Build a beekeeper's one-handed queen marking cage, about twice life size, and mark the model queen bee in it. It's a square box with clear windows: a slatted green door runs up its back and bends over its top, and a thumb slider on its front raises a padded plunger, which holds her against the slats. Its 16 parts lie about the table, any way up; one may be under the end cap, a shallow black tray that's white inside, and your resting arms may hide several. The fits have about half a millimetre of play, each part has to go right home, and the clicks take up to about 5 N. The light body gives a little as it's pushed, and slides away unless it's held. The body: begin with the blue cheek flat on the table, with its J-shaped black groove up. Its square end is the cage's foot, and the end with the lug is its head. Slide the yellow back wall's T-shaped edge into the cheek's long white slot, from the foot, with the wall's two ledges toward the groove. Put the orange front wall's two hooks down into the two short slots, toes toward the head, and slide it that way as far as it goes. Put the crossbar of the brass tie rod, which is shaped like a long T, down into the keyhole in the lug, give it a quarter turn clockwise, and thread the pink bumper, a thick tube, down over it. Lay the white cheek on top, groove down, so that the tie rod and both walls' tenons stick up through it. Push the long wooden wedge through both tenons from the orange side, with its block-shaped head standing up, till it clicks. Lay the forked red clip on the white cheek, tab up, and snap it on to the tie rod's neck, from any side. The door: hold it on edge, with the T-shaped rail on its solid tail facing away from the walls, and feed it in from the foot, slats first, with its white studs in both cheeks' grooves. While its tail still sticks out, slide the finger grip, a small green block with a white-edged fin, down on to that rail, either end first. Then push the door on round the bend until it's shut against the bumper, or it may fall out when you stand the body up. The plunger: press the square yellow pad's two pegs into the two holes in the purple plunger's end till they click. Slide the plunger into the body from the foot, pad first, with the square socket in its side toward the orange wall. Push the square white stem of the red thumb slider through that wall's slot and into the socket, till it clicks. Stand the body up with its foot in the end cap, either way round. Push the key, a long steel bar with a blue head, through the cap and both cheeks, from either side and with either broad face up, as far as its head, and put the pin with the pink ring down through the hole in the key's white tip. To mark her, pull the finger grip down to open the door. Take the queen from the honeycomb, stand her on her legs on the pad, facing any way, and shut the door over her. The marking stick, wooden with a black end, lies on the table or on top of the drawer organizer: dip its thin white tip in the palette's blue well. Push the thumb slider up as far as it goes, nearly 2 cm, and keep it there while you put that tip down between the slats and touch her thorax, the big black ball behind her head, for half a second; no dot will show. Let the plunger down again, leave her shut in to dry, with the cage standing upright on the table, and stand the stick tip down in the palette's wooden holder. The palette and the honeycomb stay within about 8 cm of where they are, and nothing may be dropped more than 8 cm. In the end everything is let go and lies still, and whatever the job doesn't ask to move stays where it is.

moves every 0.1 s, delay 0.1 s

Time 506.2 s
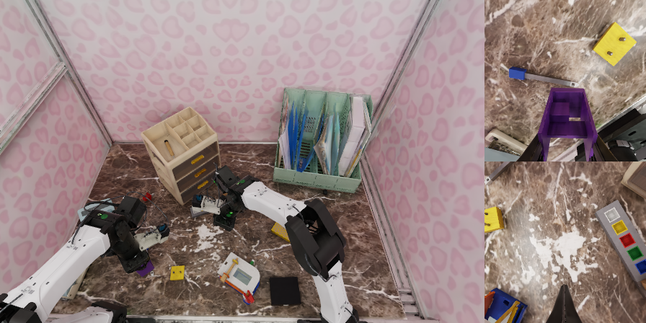C550 R473708354453588496513512598000 L422703320500600500559500420043

R472515490496479503500 L520494501501516500490
R471516489495477503500 L523492503501517499490
R475512491496481503500 L520492504502515499490
R474515488495480502500 L521492504502515499490
R477515485494480501500 L522492504502515499490
